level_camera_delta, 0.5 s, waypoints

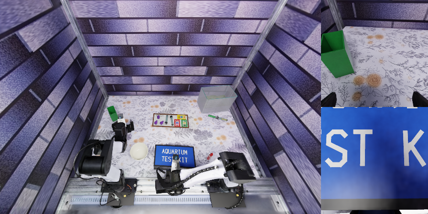R 84 840 203, 4 85 52, 100 -1 -6, 32. L -263 785 523, -18 34 92, 98 4 17, 94. Camera 886, 0 76 65, 100 0 0

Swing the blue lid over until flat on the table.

R500469504500500501497 L500500500
